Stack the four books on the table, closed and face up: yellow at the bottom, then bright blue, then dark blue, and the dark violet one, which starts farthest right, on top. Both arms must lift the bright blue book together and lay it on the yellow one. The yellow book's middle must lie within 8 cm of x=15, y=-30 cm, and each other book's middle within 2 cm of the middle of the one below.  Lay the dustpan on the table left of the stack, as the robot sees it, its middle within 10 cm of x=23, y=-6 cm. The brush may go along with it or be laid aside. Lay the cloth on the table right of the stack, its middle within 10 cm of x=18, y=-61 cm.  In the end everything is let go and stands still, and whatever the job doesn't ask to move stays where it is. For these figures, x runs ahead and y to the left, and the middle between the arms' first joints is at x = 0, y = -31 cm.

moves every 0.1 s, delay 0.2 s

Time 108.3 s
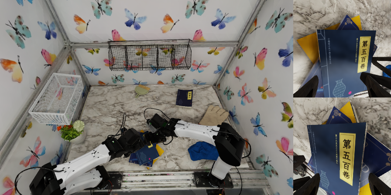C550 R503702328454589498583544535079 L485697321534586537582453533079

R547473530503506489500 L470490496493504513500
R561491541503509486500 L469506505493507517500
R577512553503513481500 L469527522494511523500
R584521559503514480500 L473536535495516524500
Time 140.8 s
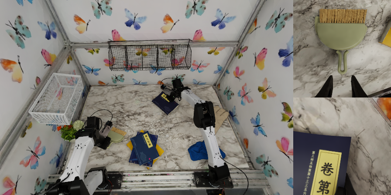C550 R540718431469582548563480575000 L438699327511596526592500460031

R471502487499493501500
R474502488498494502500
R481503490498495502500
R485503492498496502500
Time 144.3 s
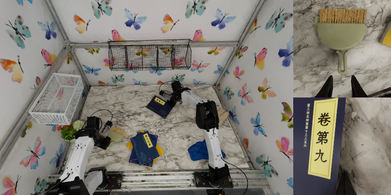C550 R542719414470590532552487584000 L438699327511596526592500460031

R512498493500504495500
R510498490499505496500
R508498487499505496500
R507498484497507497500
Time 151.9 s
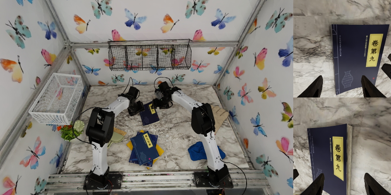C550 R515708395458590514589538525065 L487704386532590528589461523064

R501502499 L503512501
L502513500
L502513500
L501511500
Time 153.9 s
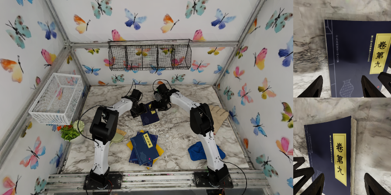C550 R512712393458590512589539524065 L491712386532591526589462523064

R495510502 L501504504
R495508501 L500503502
R496507500 L500503501
R496507500 L500502501
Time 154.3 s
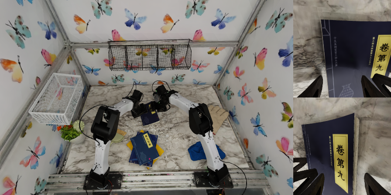C550 R512714393457590512589539523065 L492713387532591527589461523064

R496507499 L499502501
R497507499 L499502501
R497506499 L499502501
R499504500
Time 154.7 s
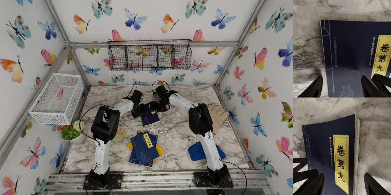C550 R511715393457590513589539524065 L492713387532591527589461523064

hold
hold
hold
hold
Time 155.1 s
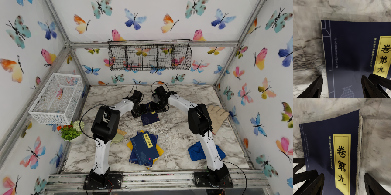C550 R511716393458590512589538524065 L492714387532591528589462523064

R498501500500500500477 L503500501500500500477
R495502500500500500477 L505501501500500500477
R493502499500500501488 L508502502500500500488
R488500497 L512500503
R488498497 L512497504
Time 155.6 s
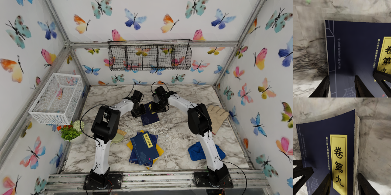C550 R511717393460591513590537523043 L491715387530592527590464525042

R488497497 L512495504
R488496497500498502500 L512494504501502498500
R489495497500498502500 L512493504501502497500
R488494497500497502500 L512492504501502497500
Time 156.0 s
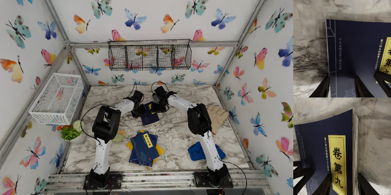C550 R511717393460591513590537522043 L491715387528592527590465526042

R488494497500497503500 L512492504502502497500
R489494497500497503500 L512492504502503497500
R489494497500498503500 L512492504502503497500
R488494496500498503500 L512492504502503497500
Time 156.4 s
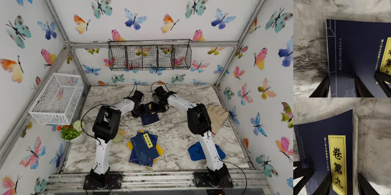C550 R511717393461591513591536522043 L491715387528592527590466526042

R488493497500497503500 L512492504502502496500
R489494497500497503500 L511492504502502496500
R489494497500497503500 L511492504502502496500
R490494497500498504500 L511492504502502496500
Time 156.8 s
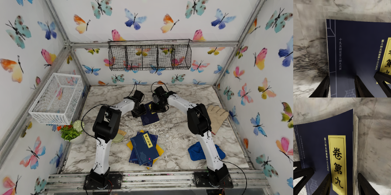C550 R511717393461591513591536522043 L491715387527593526590466526042

R490494497500498504500 L511492504503502496500
R490494497500498504500 L510493504503502496500
R490494497500498503500 L510493504503502496500
R491494497501498503500 L510493504503502496500
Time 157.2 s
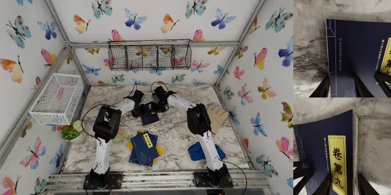C550 R511717393461591513591536522043 L491715387527593525590466526042

R491494497500498503500 L510493503503502496500
R491495497500498503500 L509493503503502496500
R491495498501498503500 L509493503503502497500
R491495498501498503500 L509493503503502497500
R491495498500498503500 L509493503503502496500
R491495498500498503500 L509493503503502496500
R491495498501498503500 L509493503503502497500
R491495498501498503500 L509493503503502497500
R491496498501498503500 L509493504503502497500
R491496498501498503500 L509493503503502496500
R491496497500498503500 L509493503503502497500
R494493498501498503500 L506492503503502497500
R497490499501498503500 L504490502503502497500
R498487499500498503500 L502489501503502497500
R500485500501498503500 L500487501503502497500
R500483500501498503500 L500486501503502497500
R501483500501498503500 L499484500502501496500
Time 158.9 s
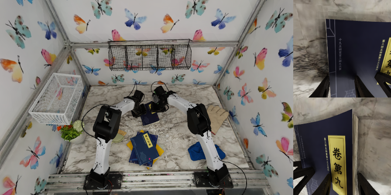C550 R511716393461591513591536522043 L491715387527593525591466526042

R501484500501498503500 L499484500502501496500
R500484500501499504500 L499483500502501497500
R500485500501499504500 L499482501503501497500
R500486501501499504500 L499482501503501497500
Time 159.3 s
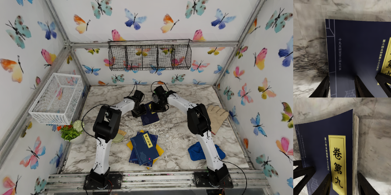C550 R511716393461591512591535522043 L491715387527593525591466526042

R500487501501499504500 L499482501503501497500
R500486501501499504500 L499482501502501497500
R500486501501499504500 L499482501502501497500
R500486501501499504500 L499483501502500497500
R500486501501499504500 L500486502502500497500
R500487501501499503500 L500492502
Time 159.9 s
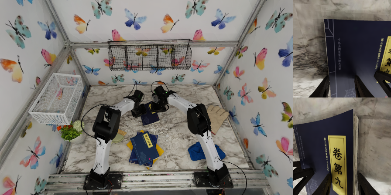C550 R511716393461591512591536522043 L491713387529592526591465524042

R501488501
R501489501 L500502501
R501490500 L500503501
R500490501 L500503501
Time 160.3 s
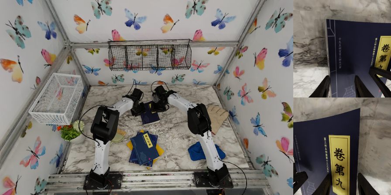C550 R511715393460591512590537523043 L491710387530591527590463524042

R500492501 L499503501
R499496500 L499503501
L499503501
R499503499 L499503501
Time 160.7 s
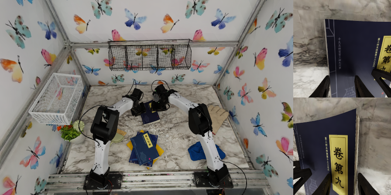C550 R511712393459590513590537524043 L491710387531591527590463524042

R500504499 L500503501
R499504499 L500503500
R499504499 L500503501
R499504499 L500503501
R500504499 L500503501
R499504499 L500502501
R499503499 L500502501
R500503499 L500502500
R500500498 L499499498
R500497496 L498496496
R500491493 L498491493
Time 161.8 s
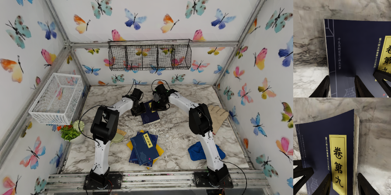C550 R511712393459590513590538524043 L491710387531591527590463524042

R500485490 L497485490
R500477489 L497478487
R499471488 L496472484
R498470485 L495470480
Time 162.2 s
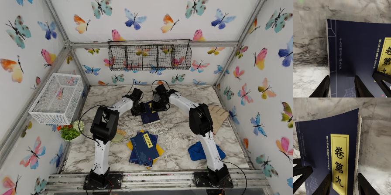C550 R512711392458590513589538524043 L491709387531591527590462524042

R499472483 L495472477
R498478480 L495478473
R499483477 L495483470497499502500
R498490473498499498500 L496490466497499502500
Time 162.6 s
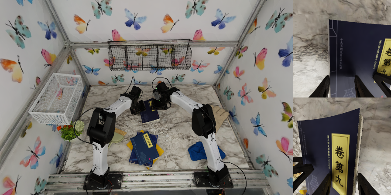C550 R511702390457589514589539524043 L490700385532590530589461523042

R497495472498499498500 L497494464497499502500
R496497472 L497496465497498502500
R495497475 L496496468498498502500
R495495478 L496496470
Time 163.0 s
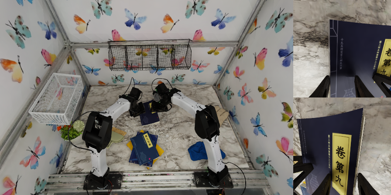C550 R511701380458590510589539525043 L490699376532591527589462523042

R494494481503500500500 L496495470
R494493482504500500500 L495495472
R494494484505501500500 L496495473501497500500
R495494485505501500500 L496496474502497500500
